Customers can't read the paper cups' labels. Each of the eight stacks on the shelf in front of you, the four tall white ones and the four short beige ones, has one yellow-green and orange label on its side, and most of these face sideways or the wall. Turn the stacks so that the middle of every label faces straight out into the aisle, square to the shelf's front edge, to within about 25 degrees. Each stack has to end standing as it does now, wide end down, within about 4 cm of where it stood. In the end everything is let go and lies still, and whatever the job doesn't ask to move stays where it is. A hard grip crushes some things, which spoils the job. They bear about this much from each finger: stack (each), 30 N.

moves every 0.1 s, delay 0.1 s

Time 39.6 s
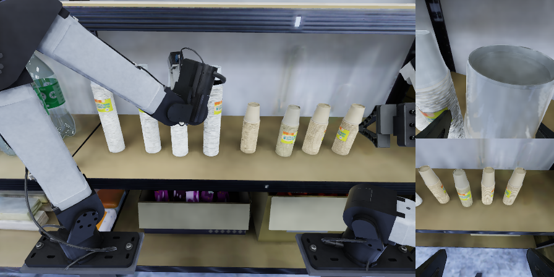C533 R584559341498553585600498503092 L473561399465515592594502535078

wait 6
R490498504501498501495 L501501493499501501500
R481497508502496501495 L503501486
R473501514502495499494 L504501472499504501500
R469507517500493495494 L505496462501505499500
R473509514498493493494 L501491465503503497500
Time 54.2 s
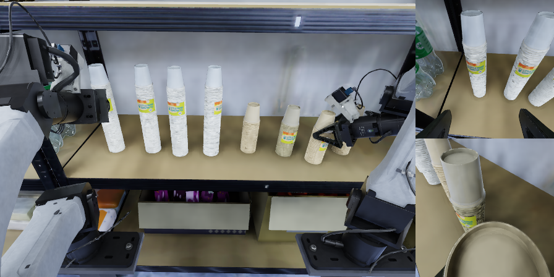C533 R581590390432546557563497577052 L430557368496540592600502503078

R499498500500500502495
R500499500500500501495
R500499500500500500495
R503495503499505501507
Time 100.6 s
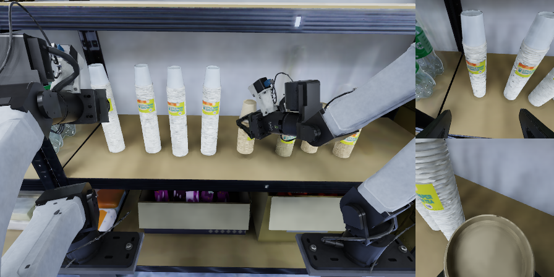C533 R526583395445531577581498558051 L430557368496540592600502503078

R524504513499534502500
R524503515499534503500
R523502516500534503500
R522497517501534503500
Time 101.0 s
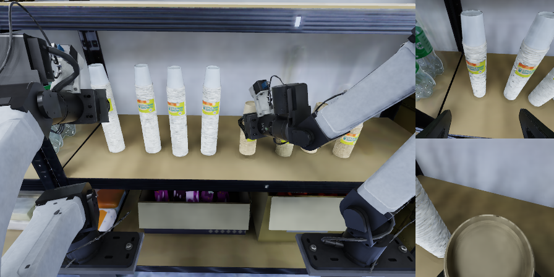C533 R529585399470533589595499532051 L430557368496540592600502503078

R522496515501534503500
R522496513501534502500
R522497511502534502500
R521496509503534502500
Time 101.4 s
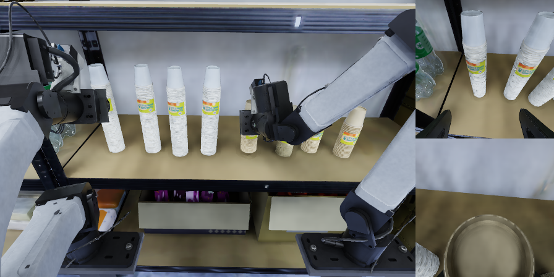C533 R532586403493536593600498509051 L430557368496540592600502503078

R521495507504534502500
R520494505505533502500
R518493503506532503500
R515493501507530503500
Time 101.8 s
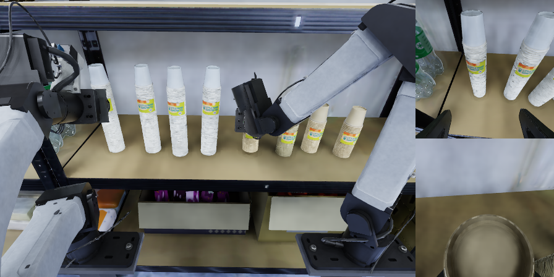C533 R535588406521539590598495479051 L430557368496540592600502503078

R511493501509525504500
R507494502510521505500
R506494500509515504500
R505497499508511503500
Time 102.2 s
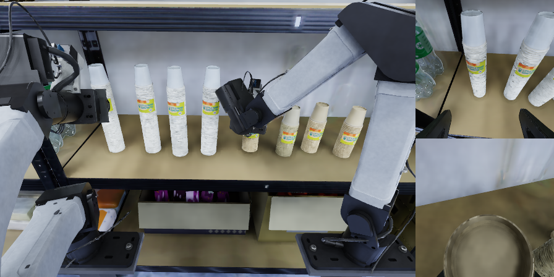C533 R536588407533537587594499465051 L430557368496540592600502503078

R504499498506508501500
R503502498505506499500
R502503499504505499500
R502502498504505499500
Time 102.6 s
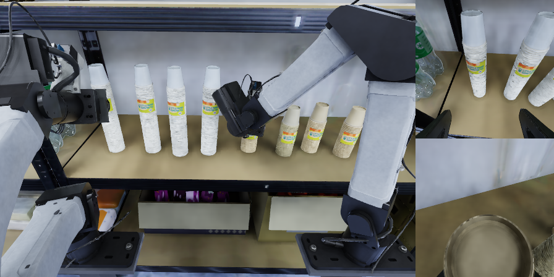C533 R536589408535536586592501462051 L430557368496540592600502503078

R503501498504504499500
R503501497503504499500
R504501497503503498528
R504501496502503498528
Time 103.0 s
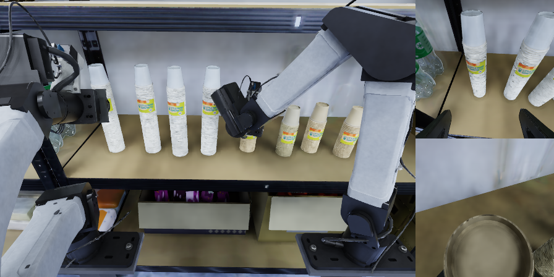C533 R536589408536535587592502461064 L430557368496540592600502503078

R504501496502503498514
R505502495501504498500
R505502495501503498500
R504501497501503499500
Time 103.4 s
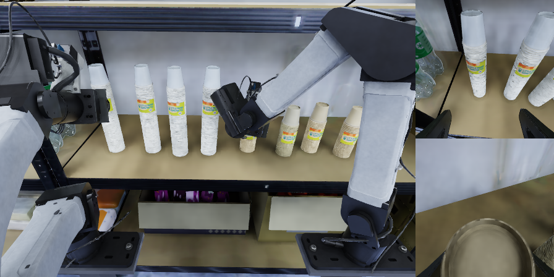C533 R536589408537534586592502460078 L430557368496540592600502503078

R503500498
R502501498
R501501499
hold
